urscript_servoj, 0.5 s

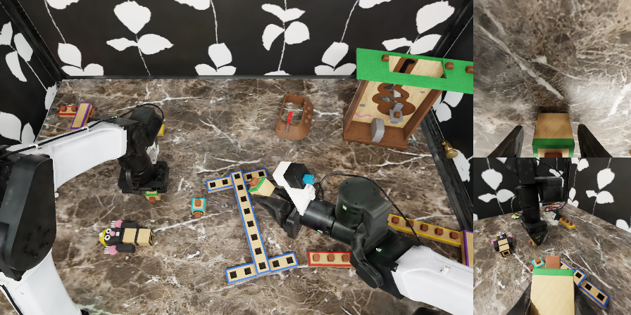R joints 35 71 22 36 -23 -4, 257 -42 174, 50 84 -22, 85 -52 -4, 31. L joints -14 111 72 -50 -1 -14, 334 222 22, 1 0 -100, 1 -100 0, 56. Camera 1 5 712, 53 1 -85, 0 -100 -1
servoj([0.6140, 1.2421, 0.3786, 0.6206, -0.4097, -0.0694]) # right
rq_move(170) # right
servoj([-0.2390, 1.9400, 1.2561, -0.8774, -0.0106, -0.2474]) # left
rq_move(100) # left

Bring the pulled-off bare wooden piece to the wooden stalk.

servoj([0.6076, 1.2423, 0.3777, 0.6219, -0.4104, -0.0718]) # right
rq_move(255) # right
servoj([-0.2402, 1.9407, 1.2733, -0.9022, -0.0085, -0.2396]) # left
rq_move(98) # left
